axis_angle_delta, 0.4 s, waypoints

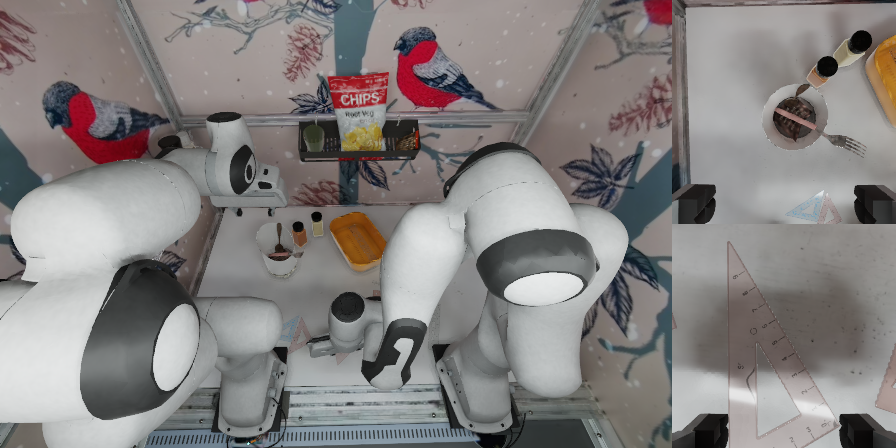R 43 46 50, 0 0 -100, 18 -98 0, 62. L 331 296 322, -1 0 -100, -2 -100 0, 78. Camera -210 69 894, 65 0 -76, -1 -100 -1

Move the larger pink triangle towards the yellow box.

right position: 8.5 -1.3 -0.3; rotation: -0.01 0.00 -1.00 16.0; gripper: 6.0
left gripper: 7.8
